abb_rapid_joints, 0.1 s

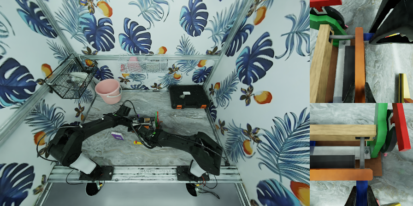R joints 60 95 56 -29 35 52, 258 -47 84, 64 -1 -77, 0 -100 1, 16. L joints -21 96 57 -23 36 56, 287 45 92, 5 -69 -72, -100 -1 -7, 14. Camera -56 -61 808, 63 0 -78, 0 -100 0
T_ROB_R: MoveAbsJ [59.5,94.5,56.3,-28.8,34.6,52.1], vmax, fine, tool0;
T_ROB_R: g_MoveTo 15.7;
T_ROB_L: MoveAbsJ [-21.0,95.9,57.2,-23.0,36.2,55.8], vmax, fine, tool0;
T_ROB_L: g_MoveTo 14.1;

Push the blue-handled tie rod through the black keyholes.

T_ROB_R: MoveAbsJ [58.8,94.8,57.1,-29.0,33.8,50.9], vmax, fine, tool0;
T_ROB_R: g_MoveTo 0.0;
T_ROB_L: MoveAbsJ [-20.9,95.8,57.3,-23.2,36.7,55.9], vmax, fine, tool0;
T_ROB_L: g_MoveTo 0.0;
